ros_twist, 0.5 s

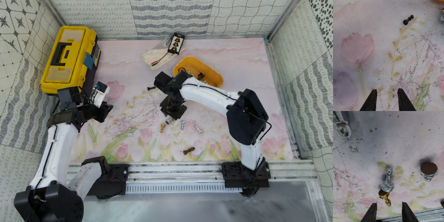R 235 15 65, -18 17 -97, -58 -82 -3, 32. L 267 285 130, 54 -32 -77, -50 -86 1, 27. Camera -36 24 838, 36 1 -93, -1 -100 -2

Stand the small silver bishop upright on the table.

right_twist: {linear: {x: 0.002, y: 0.004, z: -0.020}, angular: {x: -0.01, y: 0.01, z: -0.03}}
right_gripper: {position: 0.032}
left_twist: {linear: {x: 0.000, y: 0.000, z: 0.000}, angular: {x: 0.00, y: 0.00, z: 0.00}}
left_gripper: {position: 0.027}
